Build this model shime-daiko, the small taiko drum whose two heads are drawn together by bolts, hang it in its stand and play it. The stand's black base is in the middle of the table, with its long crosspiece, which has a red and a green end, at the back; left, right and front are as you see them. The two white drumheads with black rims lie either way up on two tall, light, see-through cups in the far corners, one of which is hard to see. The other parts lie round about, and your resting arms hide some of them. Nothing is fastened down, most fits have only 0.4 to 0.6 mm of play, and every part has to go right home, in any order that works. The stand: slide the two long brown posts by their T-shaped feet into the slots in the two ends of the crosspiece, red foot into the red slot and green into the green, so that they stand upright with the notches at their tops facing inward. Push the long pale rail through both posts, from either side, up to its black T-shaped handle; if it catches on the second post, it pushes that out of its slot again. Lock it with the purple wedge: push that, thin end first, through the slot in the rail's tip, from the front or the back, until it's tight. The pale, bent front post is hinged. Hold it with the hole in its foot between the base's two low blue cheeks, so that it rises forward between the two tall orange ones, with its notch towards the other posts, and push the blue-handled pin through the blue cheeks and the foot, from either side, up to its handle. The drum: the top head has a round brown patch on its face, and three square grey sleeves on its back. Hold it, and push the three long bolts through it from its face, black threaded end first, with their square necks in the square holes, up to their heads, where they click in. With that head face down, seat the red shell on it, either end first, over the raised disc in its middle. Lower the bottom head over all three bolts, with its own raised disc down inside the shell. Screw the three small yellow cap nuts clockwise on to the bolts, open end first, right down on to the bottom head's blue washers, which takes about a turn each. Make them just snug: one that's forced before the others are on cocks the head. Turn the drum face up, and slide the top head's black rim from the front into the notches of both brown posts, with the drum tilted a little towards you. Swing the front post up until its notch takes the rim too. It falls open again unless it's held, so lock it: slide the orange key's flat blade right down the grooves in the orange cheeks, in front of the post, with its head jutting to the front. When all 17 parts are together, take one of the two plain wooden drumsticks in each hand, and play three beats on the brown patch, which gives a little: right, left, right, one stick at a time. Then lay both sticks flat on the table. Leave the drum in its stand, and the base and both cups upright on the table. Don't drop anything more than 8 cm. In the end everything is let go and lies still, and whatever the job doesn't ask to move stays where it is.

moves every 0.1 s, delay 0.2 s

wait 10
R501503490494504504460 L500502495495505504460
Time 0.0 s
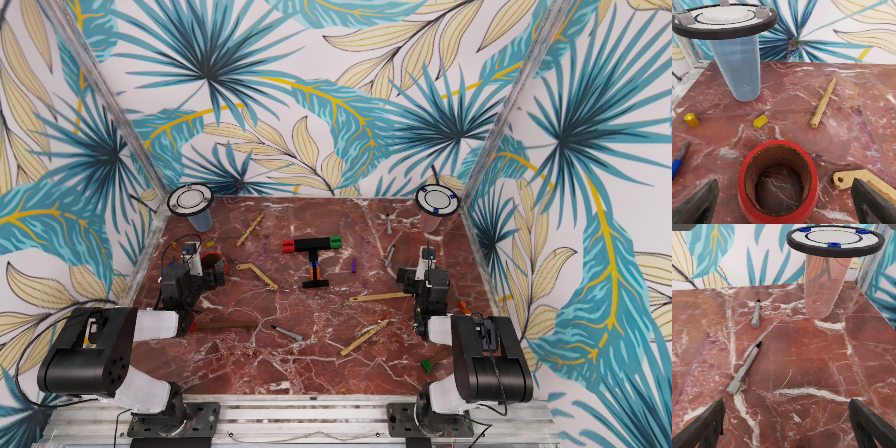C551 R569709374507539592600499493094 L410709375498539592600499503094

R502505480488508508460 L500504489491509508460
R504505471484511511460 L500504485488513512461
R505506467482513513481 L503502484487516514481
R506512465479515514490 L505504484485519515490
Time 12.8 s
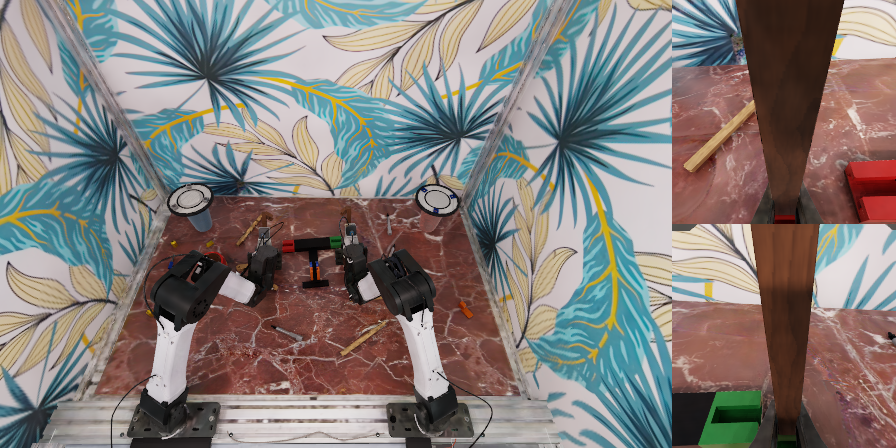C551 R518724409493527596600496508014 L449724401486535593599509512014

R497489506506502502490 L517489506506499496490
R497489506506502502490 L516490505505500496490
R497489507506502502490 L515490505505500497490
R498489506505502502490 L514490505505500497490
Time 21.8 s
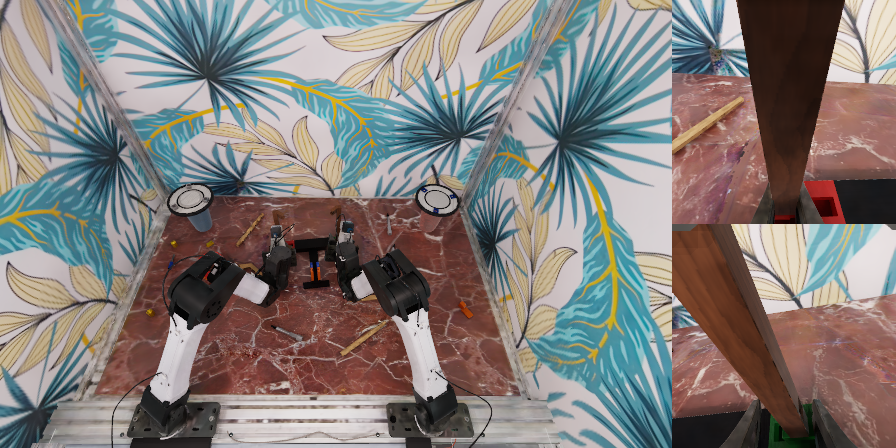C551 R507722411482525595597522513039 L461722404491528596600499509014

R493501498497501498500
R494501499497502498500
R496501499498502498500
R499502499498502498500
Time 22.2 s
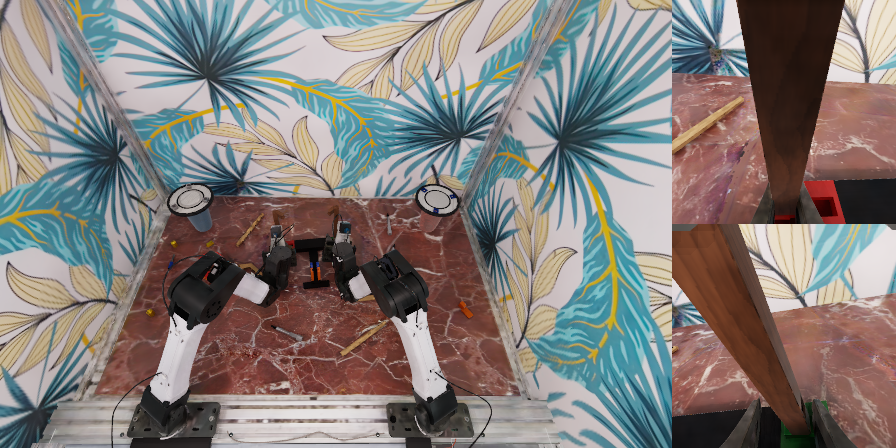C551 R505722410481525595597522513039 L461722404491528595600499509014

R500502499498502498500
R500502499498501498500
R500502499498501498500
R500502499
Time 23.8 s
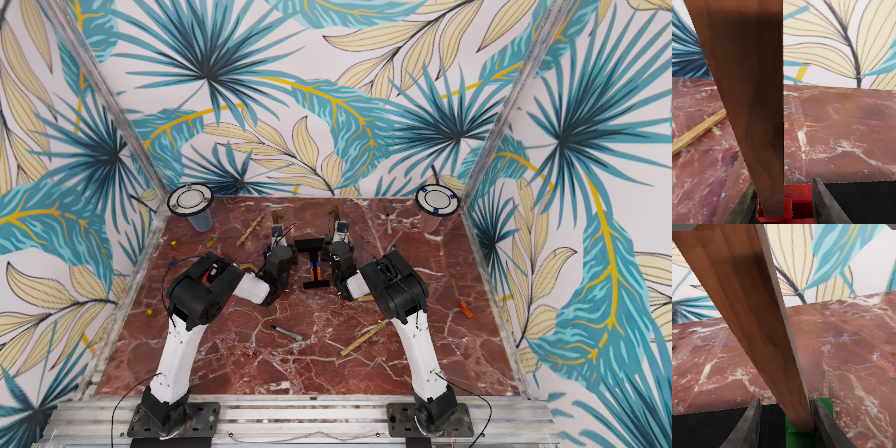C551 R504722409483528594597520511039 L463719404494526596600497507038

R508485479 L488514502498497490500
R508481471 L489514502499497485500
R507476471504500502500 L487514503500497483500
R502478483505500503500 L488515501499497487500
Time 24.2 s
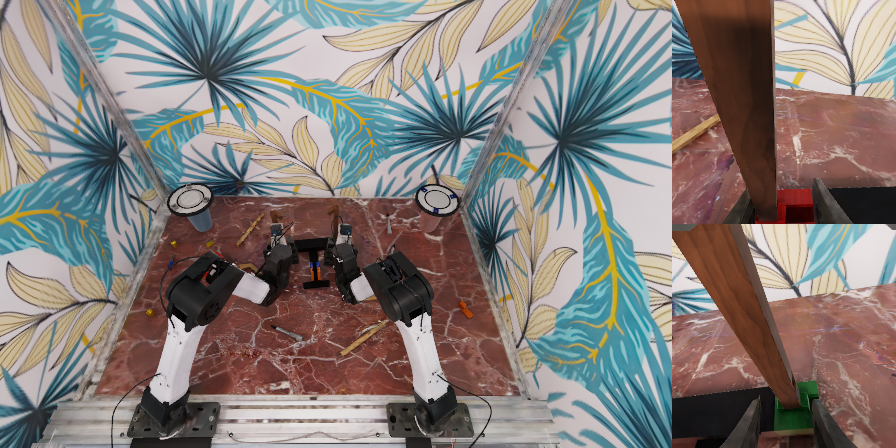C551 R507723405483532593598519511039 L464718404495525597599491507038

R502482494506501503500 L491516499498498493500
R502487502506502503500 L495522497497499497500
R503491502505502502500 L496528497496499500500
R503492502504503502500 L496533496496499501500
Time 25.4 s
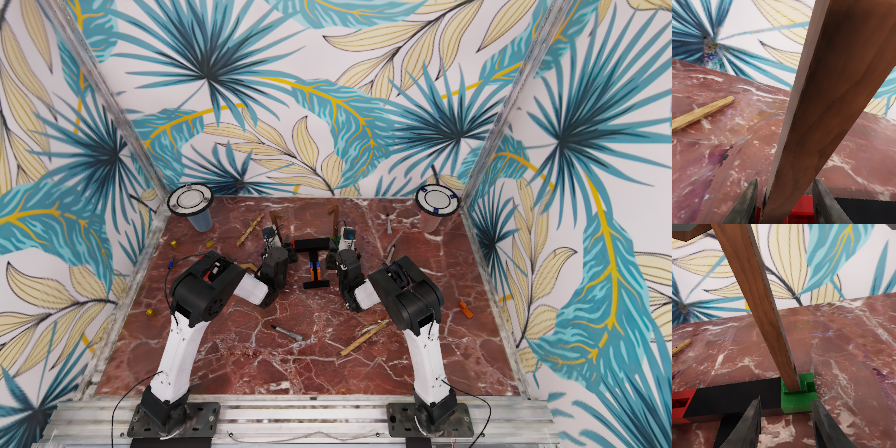C551 R508716399482527595597521512039 L462720405497523597596475509038

R500503500 L510514500497499502500
R500503500 L510515501497499502500
R500503500 L509517500496498503500
R500503500 L506517500495499503500
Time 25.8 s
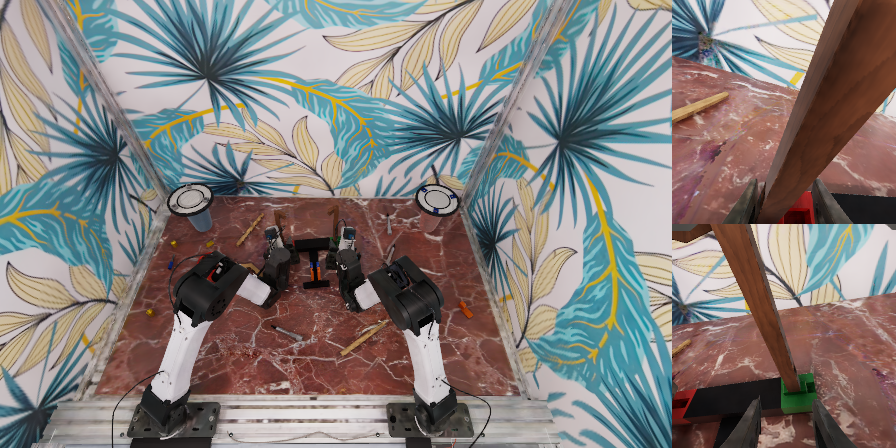C551 R508716399482527595597521512039 L465721405498523597596475508038

R500503500 L502517499495498503500
R500503500 L495514499495498504500
R500503500 L491510499495497504500
R500503500 L489506499496497504500
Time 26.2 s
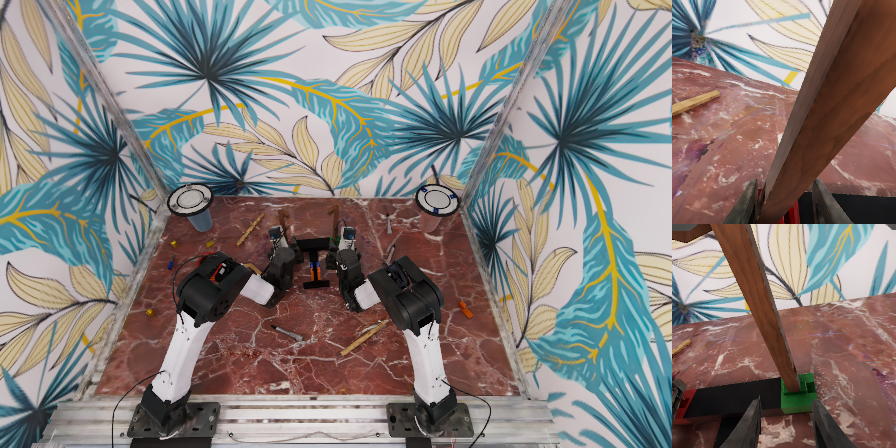C551 R508716399482527595597521512039 L467721406498523597596474508038

R500503500 L488503499496497504500
R500503500 L489503498496498504500
R500502500 L490504498496498504500
R500502500 L494503498496498503500
R500502500 L499503498497498503500
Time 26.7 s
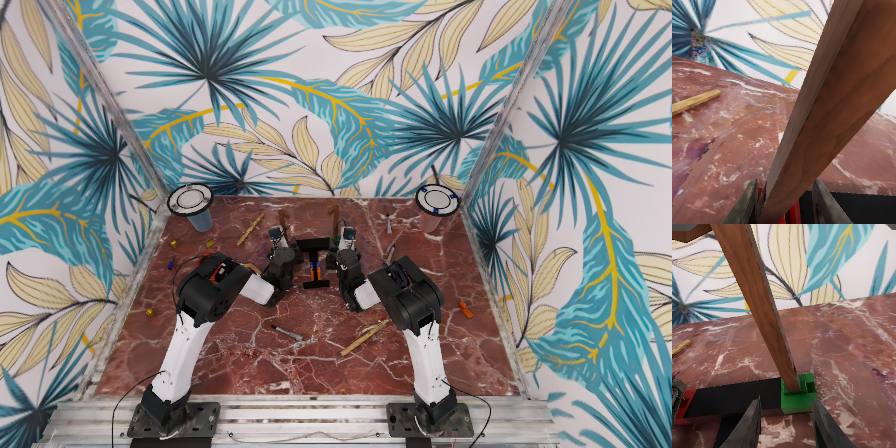C551 R508716399482527595597521512039 L467722405498524597596475508038

R500502500 L499503498497498503500
R500502500 L501503499497498503500
R500502500 L503502500497498503500
R500502499 L504502500497498503500
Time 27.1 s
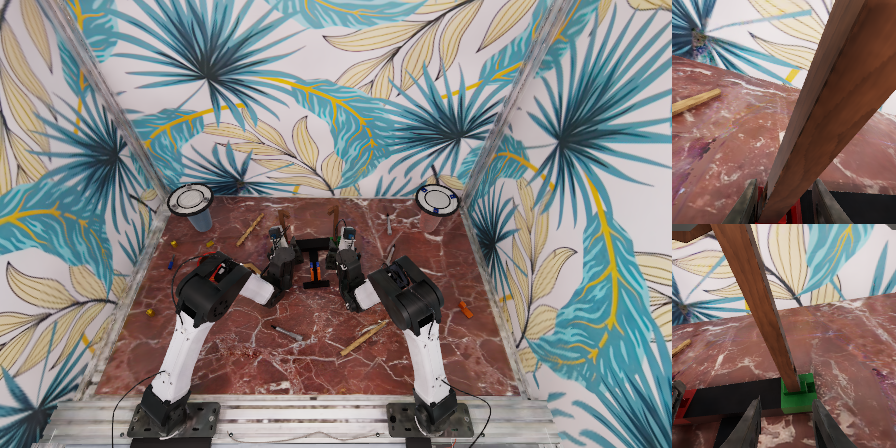C551 R508716399482527595597521512039 L467722405498524597597475508038

R499502499 L506502500497498502500
R500502500 L506503501498498502500
R500502500 L505503501498498502500
L502504501498498502500
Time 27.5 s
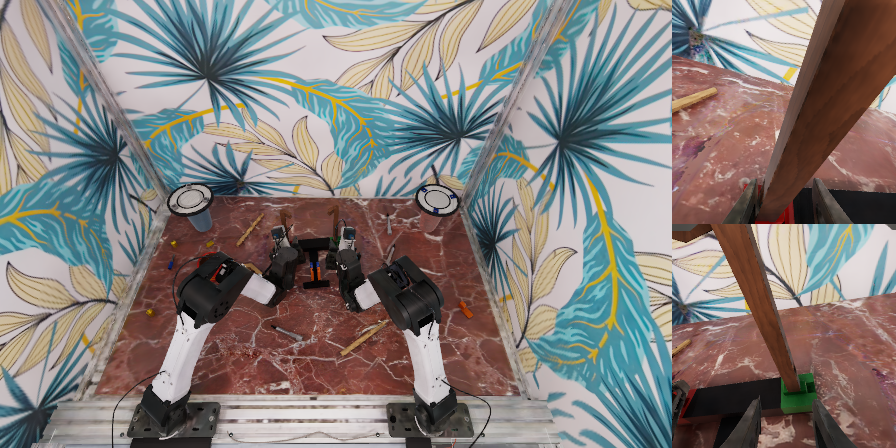C551 R508716399482527595597521512039 L469722405498525597597476508038

L500506500497498502500
L500506500497498502500
L500506500497498502500
L500506500498498502500
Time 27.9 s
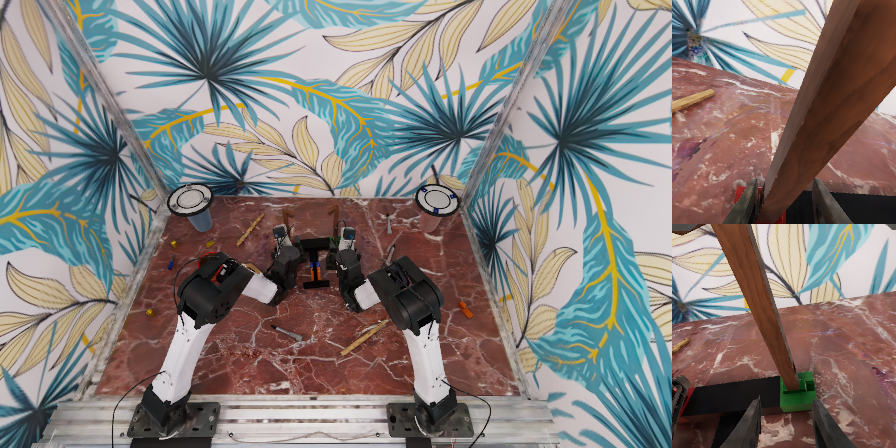C551 R508716399482527595597520512039 L470721406497524597597476509038

L500506500498499502500
L500506500
L500506499
L500506499
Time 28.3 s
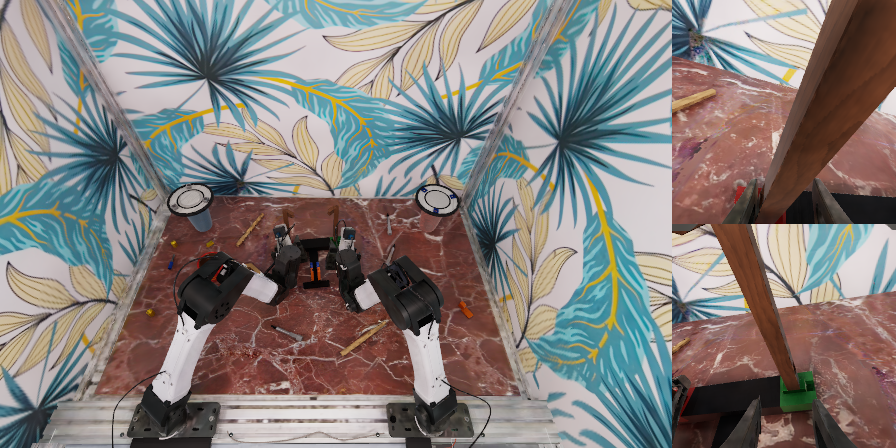C551 R508716399482527595597520512039 L470721406496525597597477510038

L500505499
L500505499
L500505499
L500505499
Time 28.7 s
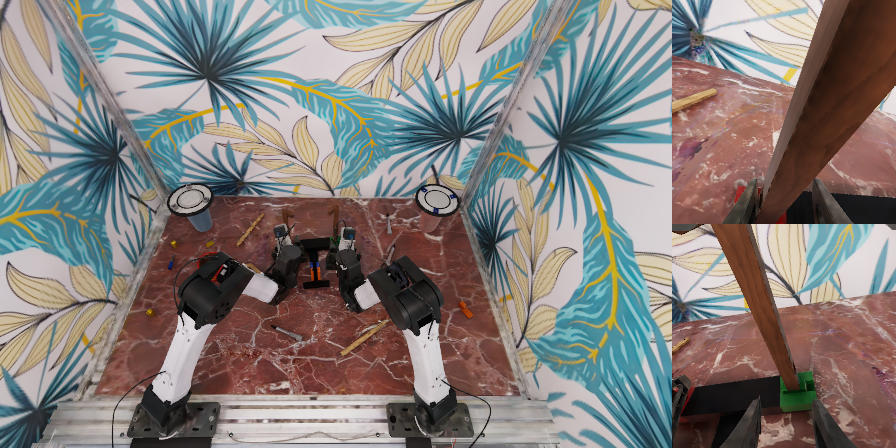C551 R508717399482527595597520512039 L470721406496525597597477510038

L500504499
hold
hold
hold
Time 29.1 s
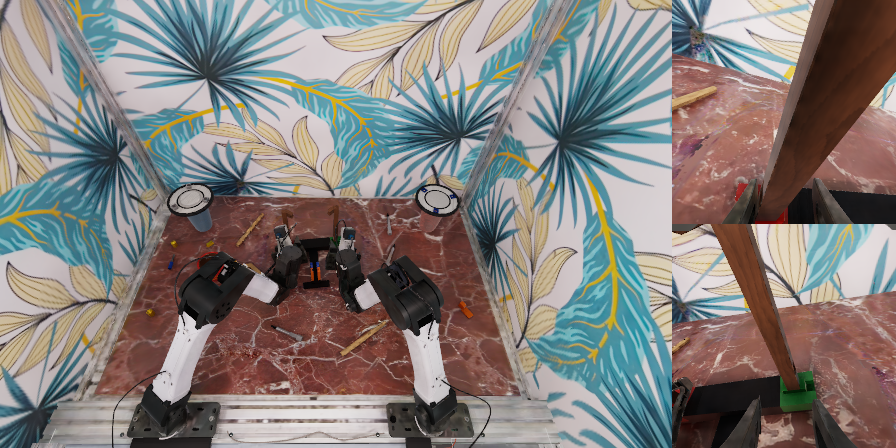C551 R508717399482527595597520512039 L470722406496526596597478510038

R513501494492500498500 L495498498499499500500
R527503489484500496500 L491495496
R537502483478499495500 L491495496
R542496480476498495500 L491496496
R538499477474497495500 L494492485
R536509471471496494500 L496487474
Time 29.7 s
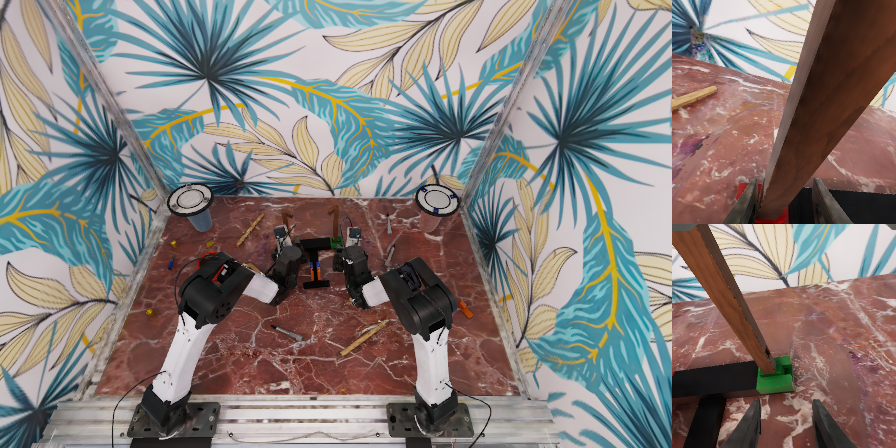C551 R516718397485541590598517509039 L470722405496526596597478511038

R535515468469495493500 L497483466
R535512468469495493500 L500477464
R535506470471495493500 L497475477502498499500
R535502469472494494500 L493476490503496498500
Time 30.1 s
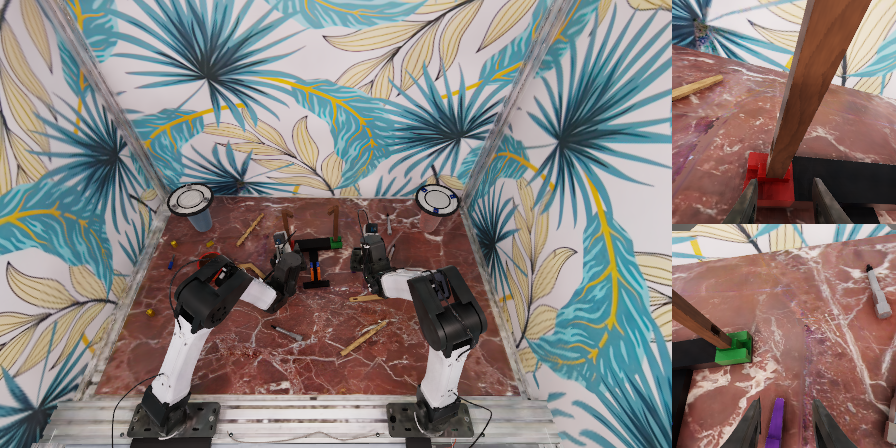C551 R529719391487564576599513506039 L470723397497529596597480509038

R535502468471494494500 L490481498503496498500
R536503465470494493500 L489486499502496499500
R535502464470494493500 L490486499502496499500
R535504462469494493500 L490486500503496499500
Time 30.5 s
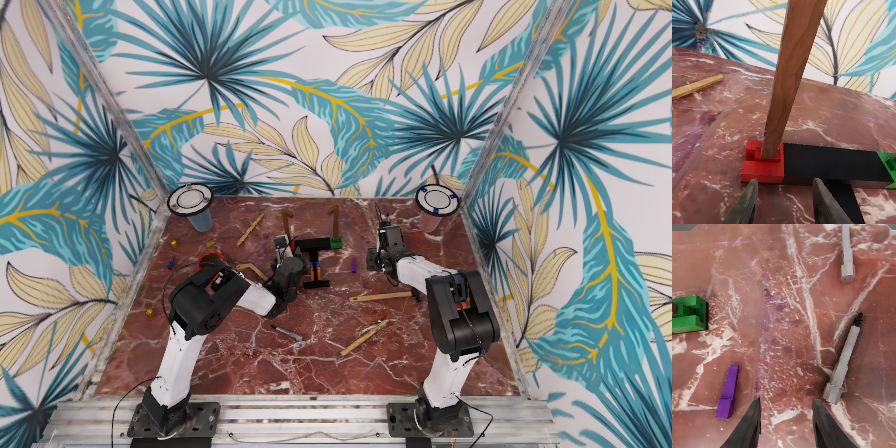C551 R542720386490582557600509504039 L472720394498529596597479509038

R536508459468494494500 L492487500503497499500
R537512457466495493500 L495491500
R525513461473495496500 L497495501
R521510462475496496500 L499497501
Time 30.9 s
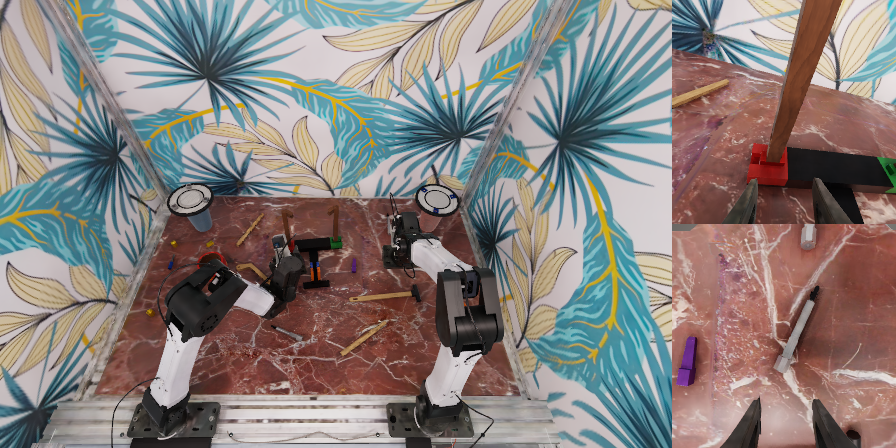C551 R554719381495593536600503505039 L470718393496528596597479511038

R520506465477496496500 L499497501
R521504469478497496500 L499498501
R517503474482498497500 L500498501
R515503473483498497500 L500498502
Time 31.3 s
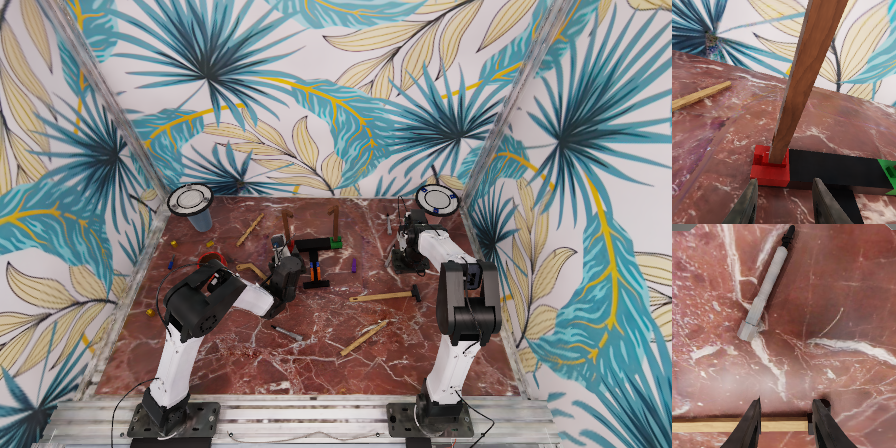C551 R561721375498599517600501508039 L470717393495527596597479511038

R513502474484498497500
R514501476485498497500
R514501478486499497500
R512501478487499497500
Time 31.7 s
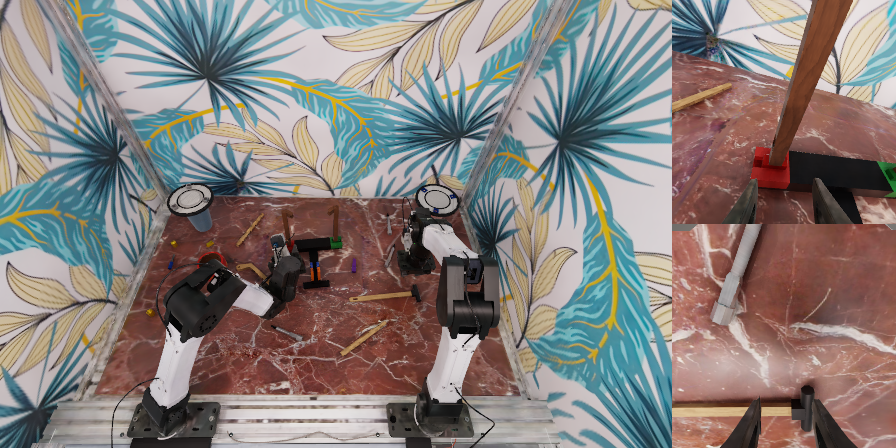C551 R565721372500600506600500509039 L469717393495527596597478511038

R511501478487499497500
R511500478487499497500
R511500479487499498500
R508499481489499498500
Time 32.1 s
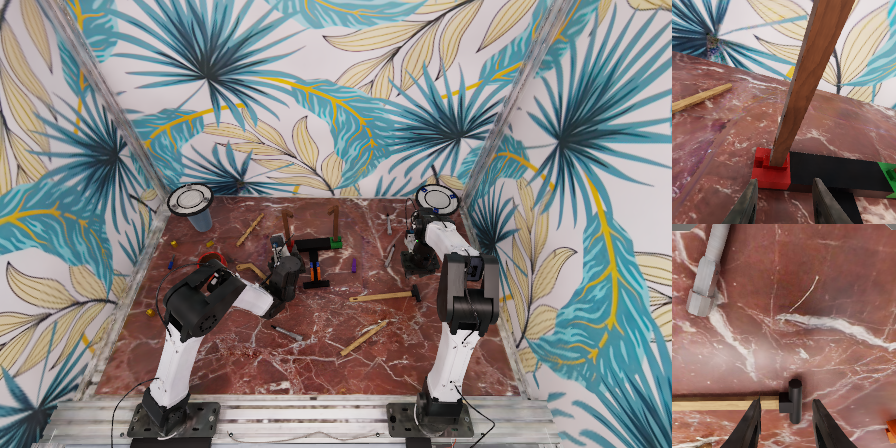C551 R568722370502600500599498510039 L469717393495527596597478511038

R505500482491499499500
R503499482492499499500
R502499484492499499500
R502499484492500499500
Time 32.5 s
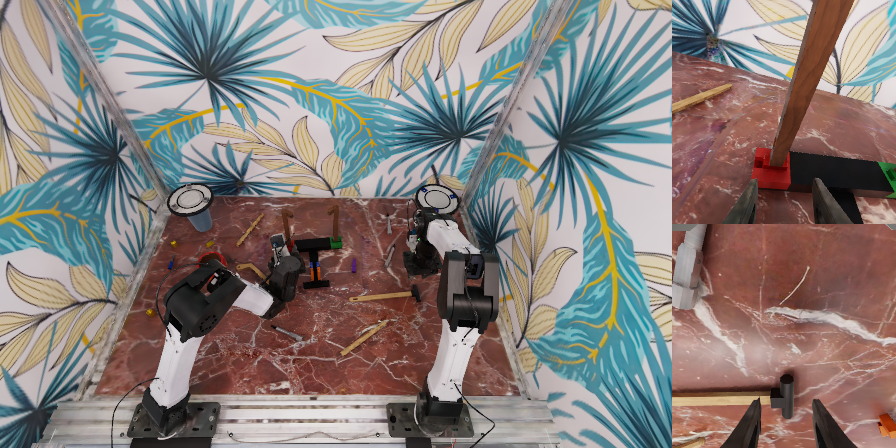C551 R570722370503600496599498511039 L469717393495527596597478511038

R502499484493500499500
R502500486494500499500
R501500489495500499500
R501500492497500500500
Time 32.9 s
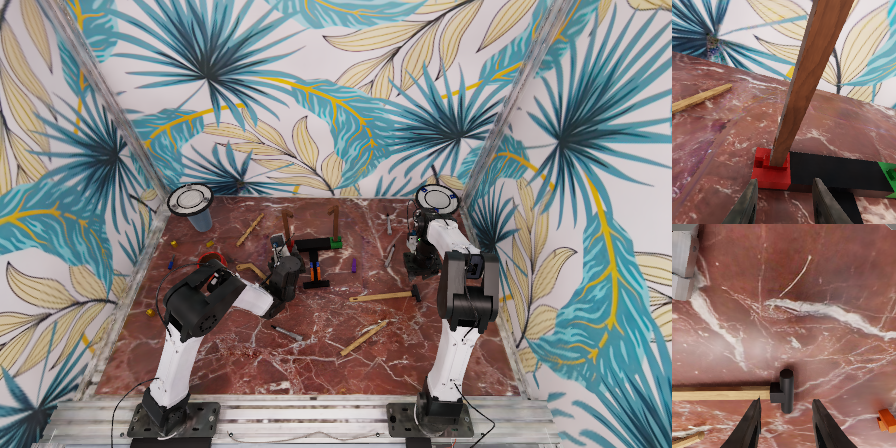C551 R570722368503600493599498511039 L469717393495527596597478511038

R501500495
R500501498
hold
hold
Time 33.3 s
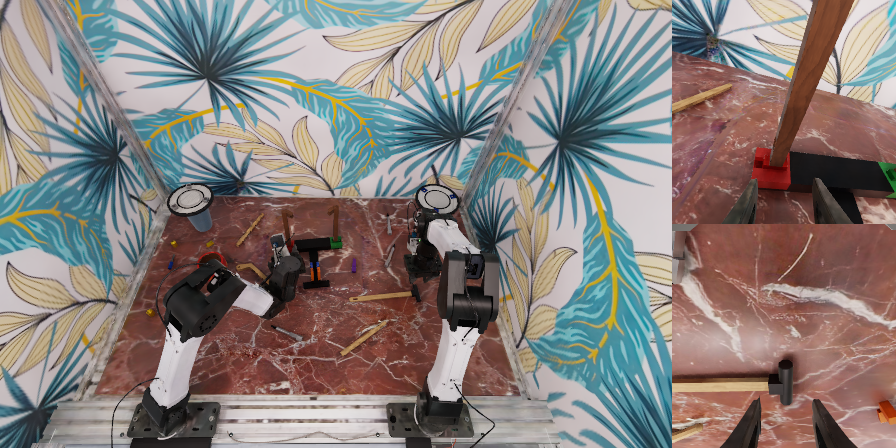C551 R571721366503599490599498511039 L469717393495527596597478511038

hold
hold
hold
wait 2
R500499502
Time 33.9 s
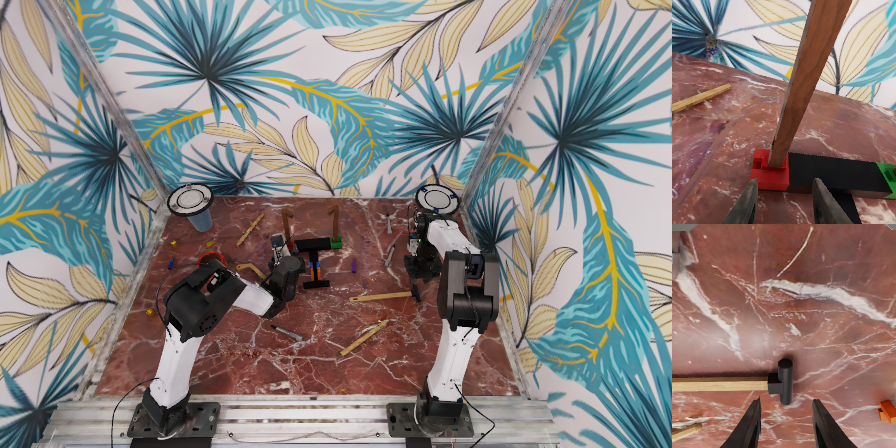C551 R571722365503599489599498511039 L470717393495526596597478511038

R500507501
R500513501
R500517501
R500515503
R500515503
R500515502
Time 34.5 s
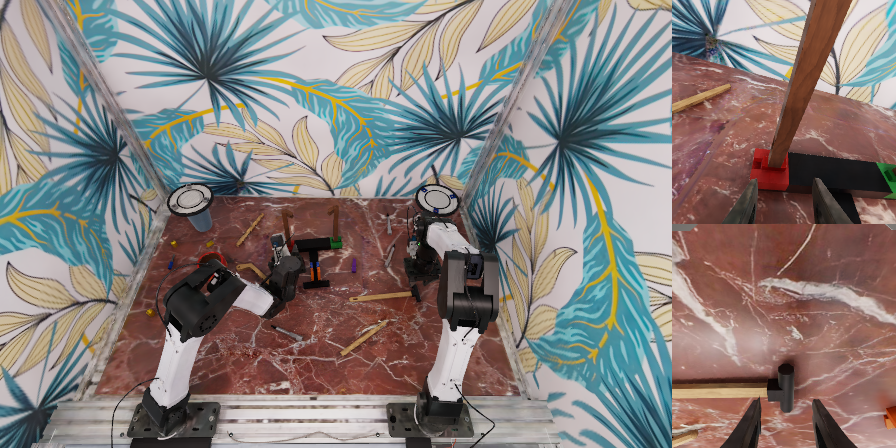C551 R571725365503599490599498511039 L470717393495526596597478511038

R500515501
R500514502
R500514501
R500513501
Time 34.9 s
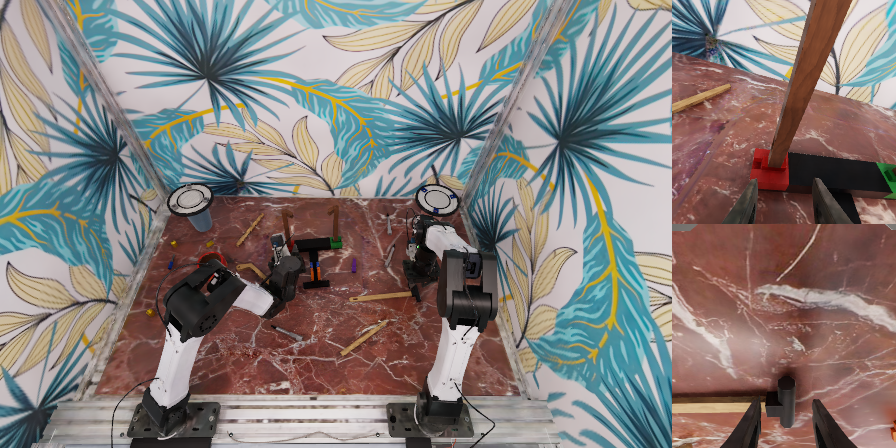C551 R571728365503599490599498511039 L470717393495526596597478511038

R500510500
R500508501
R500506501
R500505500
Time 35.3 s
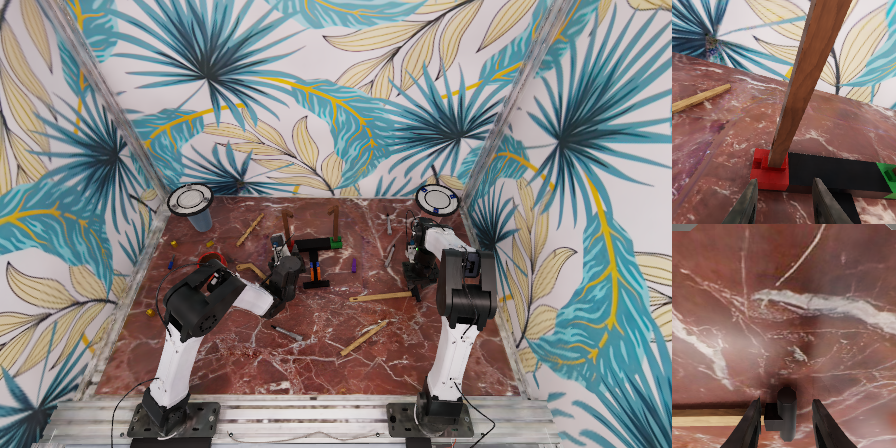C551 R571730365504600491599498511039 L470717393495526596597478511038

R500505500
R500505499
R500504499
R500502500
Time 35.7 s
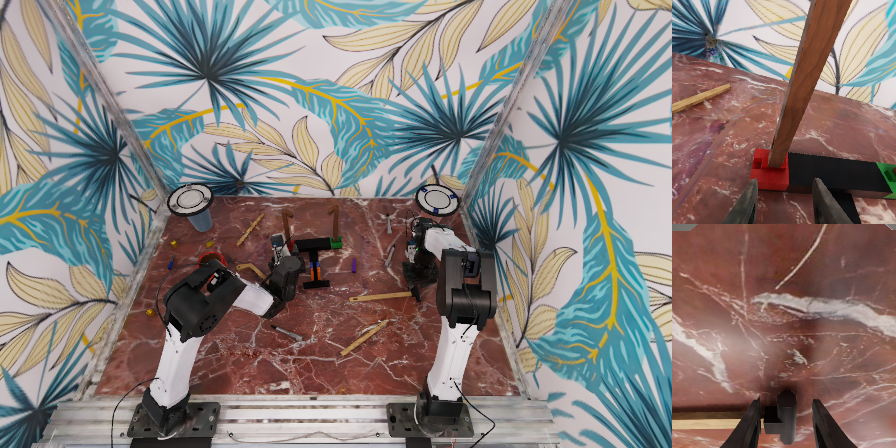C551 R571731365504600491599498511039 L470717393495526596597478511038

hold
hold
R500500500499500500460
R500500500499500500460
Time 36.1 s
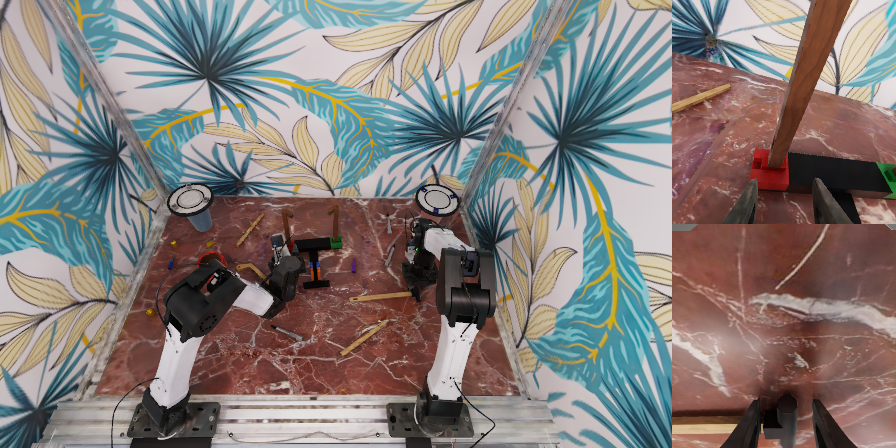C551 R571732365503599490599498511039 L470716393495526596597478511038

R500499500500500500477
R500499501500500500477
R500499501500500500477
hold
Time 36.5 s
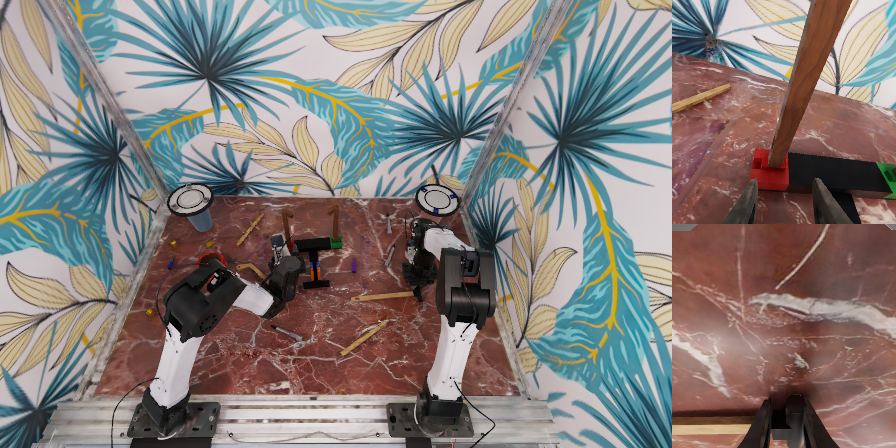C551 R571732365503599490599498511024 L470716393495526596597478511038

hold
hold
hold
R500499500500500500514
R500499500500500500513
R500500500500500500511
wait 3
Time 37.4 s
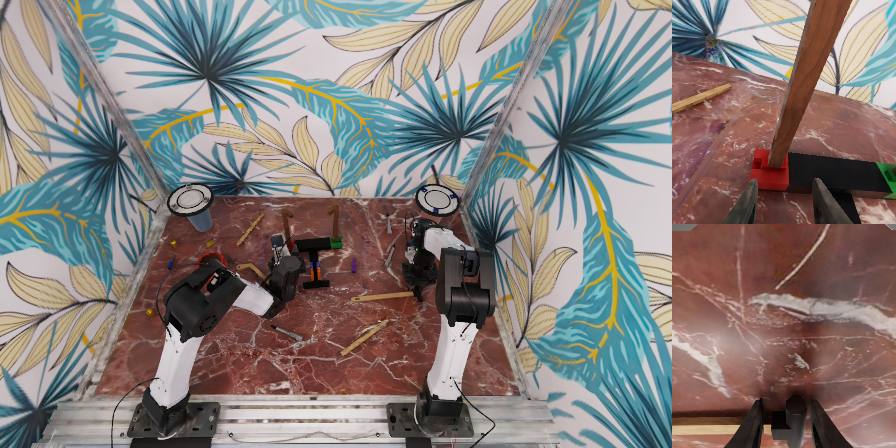C551 R571732365503599490599498511036 L470717393495526596597478511038

R500489501
R499479501
R498471502
R498466500
R499472498
R499479497
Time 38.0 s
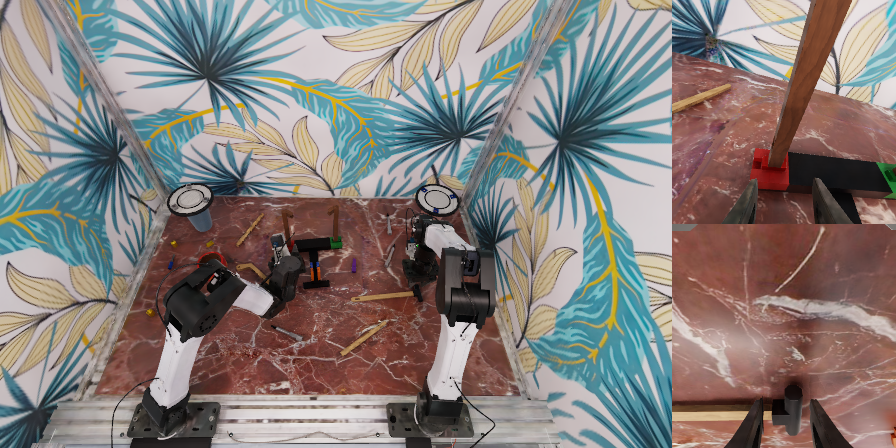C551 R571728366503599489599498511036 L470717393495526596597478511038

R499484497
R500487498
R500487500
R500487501503500499500
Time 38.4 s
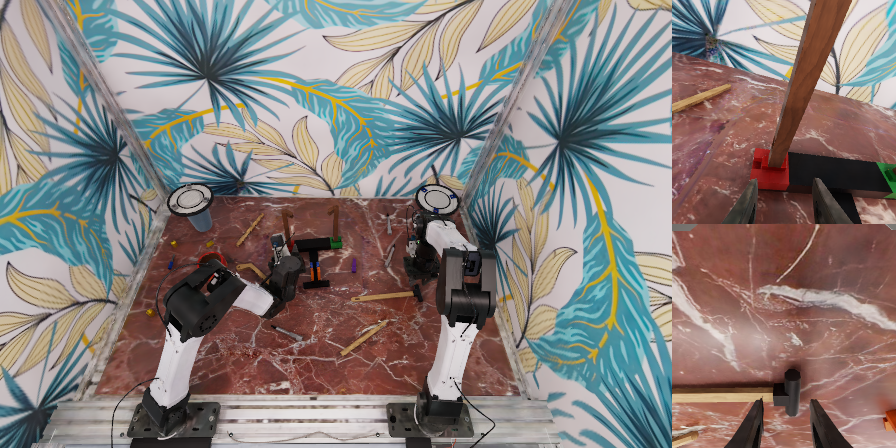C551 R571725366503599487599498511036 L470717393495526596597478511038

R500489501
R499493501
R499498501
hold
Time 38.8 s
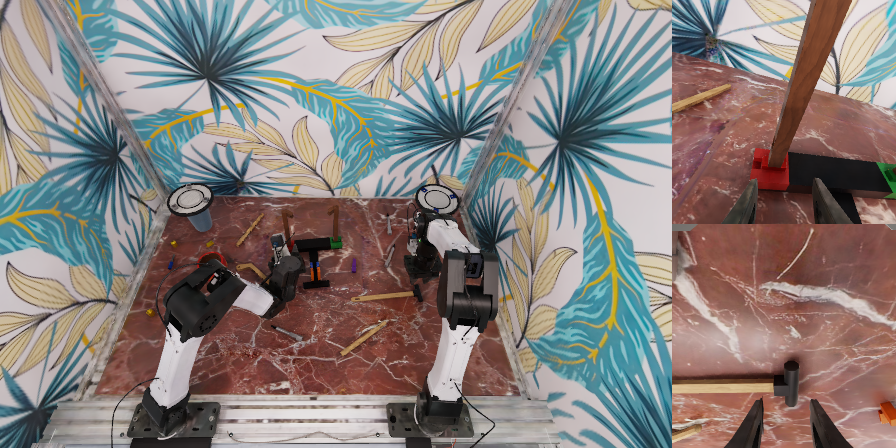C551 R571722366503599489599498511036 L470717393495526596597478511038

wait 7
R503509500
R506515500
R507520500
R507522498
R506524496
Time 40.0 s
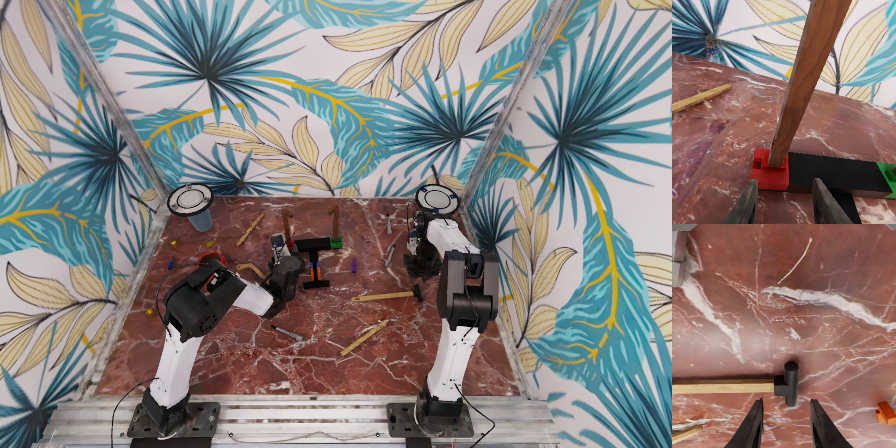C551 R571722367504599491599497512036 L470717393495526596597478511038

R506524496
R504524495
R504523495
R504523495
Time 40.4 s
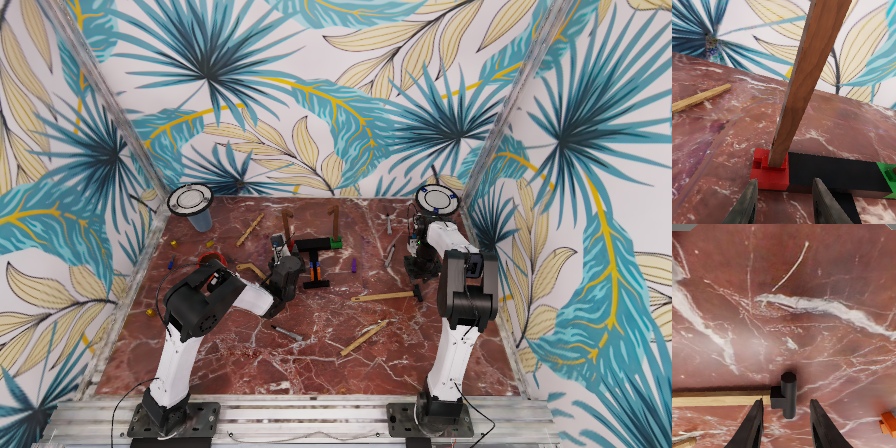C551 R572725367504600492599497511036 L470717393495526596597478511038

R504522495
R504519494
R504516494
R504514494
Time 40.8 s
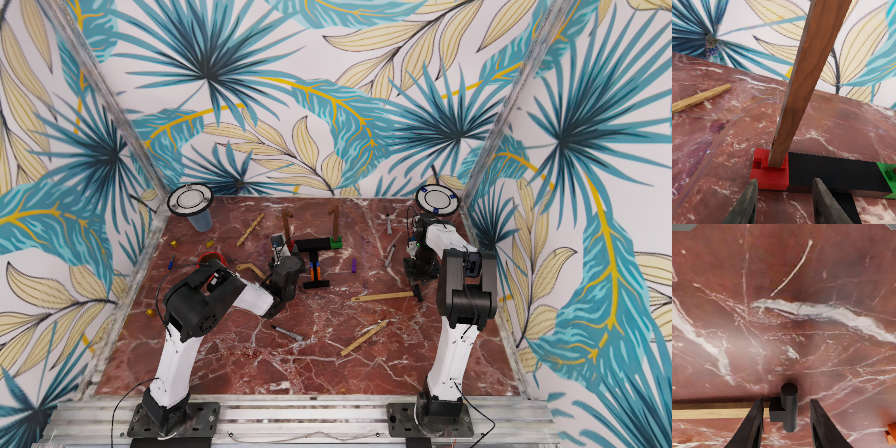C551 R572728367504600492599497511036 L470717393495526596597478511038

R504514494
R503514493497500501500
R503512494
R501507496
